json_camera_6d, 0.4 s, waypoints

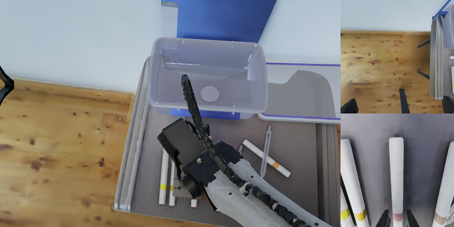R 55 154 667, -2 30 95, 100 8 -1, 21. L -274 -43 432, 6 -11 99, 100 8 -5, 93. Camera 704, 0 -36 -93
{"right": {"position": [0.055, 0.154, 0.667], "rotation": [0.076, -0.950, 0.304, 0.997, 0.078, -0.005], "gripper": 0.021}, "left": {"position": [-0.274, -0.043, 0.432], "rotation": [0.073, -0.991, -0.117, 0.996, 0.079, -0.047], "gripper": 0.093}}

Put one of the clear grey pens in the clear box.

{"right": {"position": [0.125, 0.114, 0.618], "rotation": [0.201, -0.979, 0.012, 0.977, 0.202, 0.069], "gripper": 0.025}, "left": {"position": [-0.274, -0.043, 0.432], "rotation": [0.073, -0.990, -0.117, 0.996, 0.079, -0.047], "gripper": 0.093}}
